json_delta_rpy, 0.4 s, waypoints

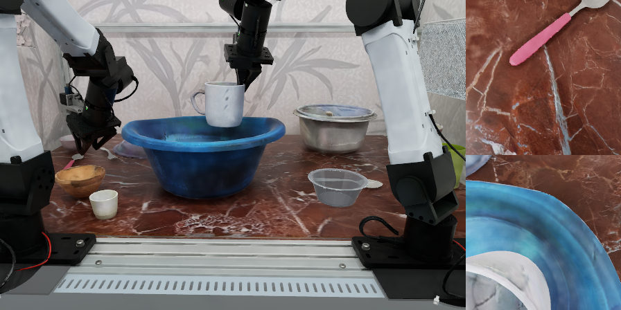R 365 -29 216, 39 17 -90, 25 -97 -7, 9. L 317 338 76, 31 43 -85, 85 -52 5, 36. Camera -438 -30 303, 95 3 -31, 3 -100 0

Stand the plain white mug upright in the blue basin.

{"right": {"position": {"x": 1.8, "y": 39.2, "z": -29.2}, "rotation": {"roll": 2.0, "pitch": -3.1, "yaw": 5.9}, "grip": 0.00}, "left": {"position": {"x": -30.1, "y": -7.2, "z": 4.8}, "rotation": {"roll": -2.5, "pitch": 8.4, "yaw": 11.6}}}
